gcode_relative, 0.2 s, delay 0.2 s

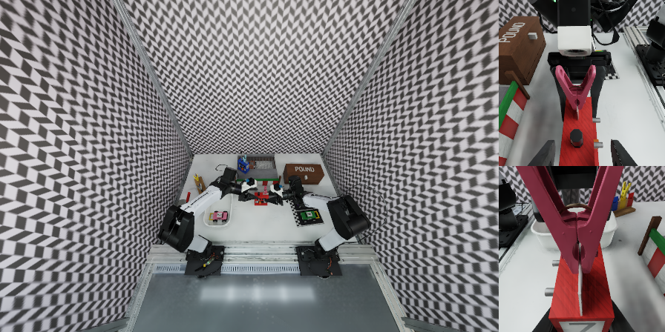R 269 -35 134, 0 96 -27, 100 0 -1, 34. L 263 33 194, -1 -91 -41, -100 1 0, 46. Camera -112 59 896, 63 1 -77, 0 -100 -1

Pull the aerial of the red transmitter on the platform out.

T1 G91 G1 X0.0 Y0.0 Z0.0 A0.0 B0.0 C0.0 S0.0
T2 G91 G1 X0.5 Y0.8 Z0.7 A0.0 B-0.3 C-0.1 S45.5
